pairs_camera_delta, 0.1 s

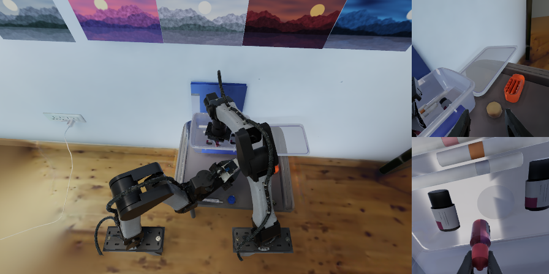R 52 20 992, 0 52 86, 96 23 -14, 16. L 115 105 855, 77 -46 44, 59 77 -23, 39. Camera 913, 0 -52 -85

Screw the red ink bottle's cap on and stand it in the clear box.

R: position x=+0 y=+0 z=+0 rotation rx=+0.0 ry=-0.1 rz=-0.1 grip=-4 | L: grip=+1
